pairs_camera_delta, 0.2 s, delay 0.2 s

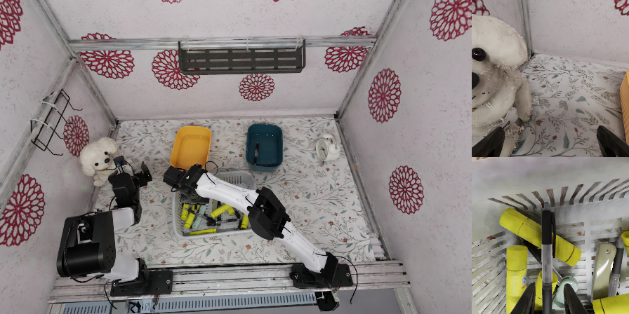R -152 164 954, -8 36 93, 100 6 6, 29. L -408 43 954, -31 -58 75, 94 -28 18, 92. Camera 951, 1 -55 -83

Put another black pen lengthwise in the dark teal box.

R: position x=-6 y=+6 z=+14 rotation rx=+0.1 ry=-1.6 rz=+0.4 grip=+2 | L: position x=+0 y=+0 z=+0
